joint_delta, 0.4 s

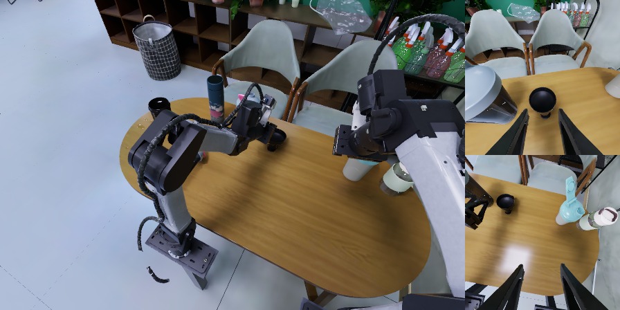R joints 28 89 100 -71 11 12, 334 -90 292, 53 7 -85, 22 -97 5, 55. L joints -8 93 49 20 4 0, 466 154 158, 89 -20 -42, -21 -98 2, 45. Camera -119 3 714, 56 28 -78, 46 -89 0

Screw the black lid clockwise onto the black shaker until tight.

R500500500500500500501 L448602671237454469499
